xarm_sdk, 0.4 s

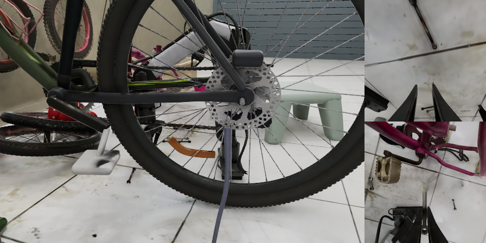R 137 -400 236, 41 -1 -91, -2 -100 1, 8. L 274 304 68, -3 1 -100, 87 -49 -3, 26. Camera 118 1237 470, 4 -95 -32, -100 -5 0
right.set_servo_cartesian([136.7, -400.1, 236.0, 179.6, -24.1, -1.0])
right.set_gripper_position(73)
left.set_servo_cartesian([273.6, 303.6, 68.4, -178.3, 0.5, 60.8])
left.set_gripper_position(240)

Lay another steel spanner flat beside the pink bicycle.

right.set_servo_cartesian([148.2, -354.0, 260.1, 179.0, -25.7, -3.6])
right.set_gripper_position(0)
left.set_servo_cartesian([307.5, 357.8, 60.6, -179.4, 0.6, 79.8])
left.set_gripper_position(291)
